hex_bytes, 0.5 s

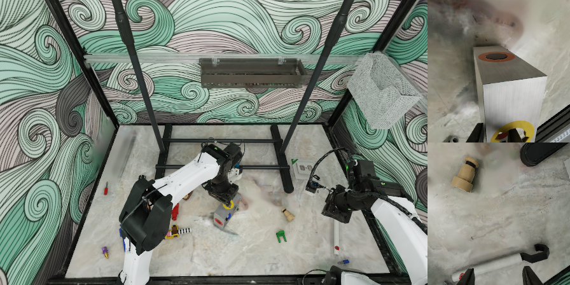R 393 701 285, -7 97 24, 54 -16 83, 40. L 47 732 318, 20 97 -15, 79 -25 -57, 20. Camera 844, 1 78 63, 100 -1 0

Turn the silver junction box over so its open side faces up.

8008008008008008009507F67F483E7FC8087A7FFF
